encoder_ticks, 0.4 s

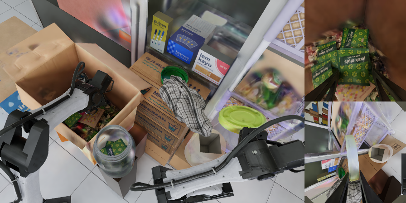R joints -88 35 65 -88 -41 29, 115 -393 694, 67 -38 -63, -66 7 -74, 23. L joints -34 117 87 -45 -24 -48, 407 119 486, 44 20 -87, 31 -95 -6, 73. Camera -81 -10 1297, 49 -15 -86, -16 -98 8
1048,2442,2791,1041,1582,2378,23,1662,3377,3040,1540,1775,1507,73

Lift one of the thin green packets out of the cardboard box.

1200,2510,2741,1372,1657,2795,18,1666,3376,3040,1537,1774,1508,59
